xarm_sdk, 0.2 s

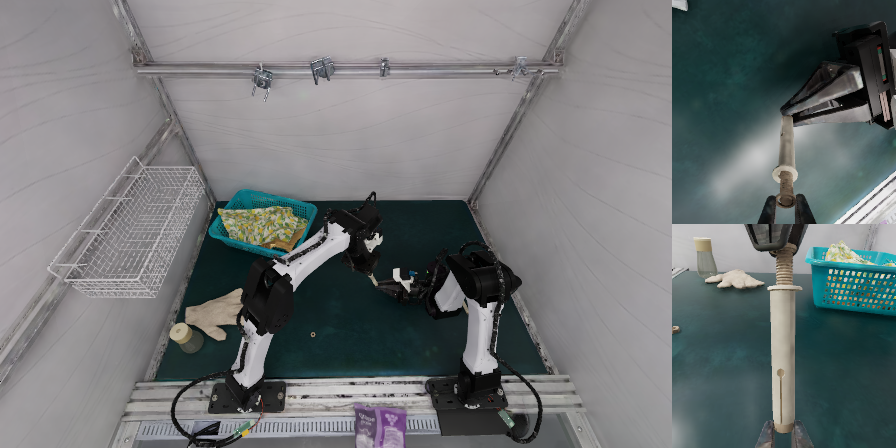R 304 -89 58, 16 98 -10, 99 -15 5, 10. L 303 -41 152, -1 -35 -94, -54 -79 30, 11. Camera -126 68 882, 65 -2 -76, -2 -100 1
right.set_servo_cartesian([303.8, -89.1, 57.6, 150.8, -83.6, 110.2])
right.set_gripper_position(93)
left.set_servo_cartesian([302.9, -41.1, 151.6, 162.5, -10.4, -31.1])
left.set_gripper_position(96)

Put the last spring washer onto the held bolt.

right.set_servo_cartesian([303.9, -89.1, 57.6, 151.5, -83.6, 109.5])
right.set_gripper_position(0)
left.set_servo_cartesian([302.5, -40.3, 154.2, 162.6, -10.7, -31.1])
left.set_gripper_position(0)
